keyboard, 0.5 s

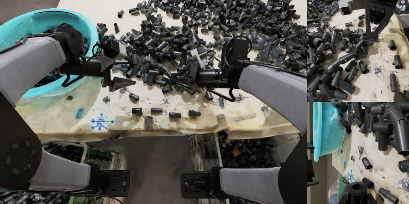R 74 421 281, -84 46 30, 50 86 7, 23. L -78 381 285, 90 41 17, 13 12 -98, 78. Camera 563, -1 91 42, 100 1 0

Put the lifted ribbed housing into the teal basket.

R> a28 r1 s4 e1 j2 x23 L> d19 f8 w2 i2 e4 l1 x1
